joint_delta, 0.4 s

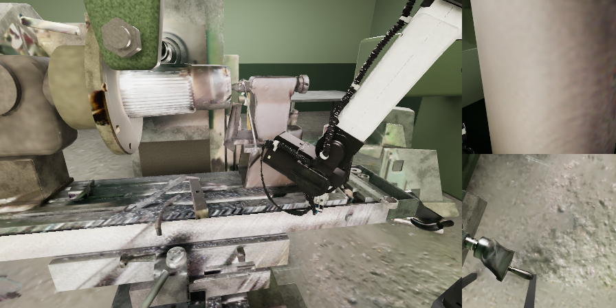R joints -12 77 98 -84 -6 -12, 274 -271 313, 46 0 -89, 2 -100 1, 94. L joints 30 103 41 -5 85 -113, 328 226 114, 52 -85 -7, 85 53 0, 60. Camera -35 693 320, 83 -44 -35, -47 -88 0

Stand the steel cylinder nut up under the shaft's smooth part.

L500500500501500499440
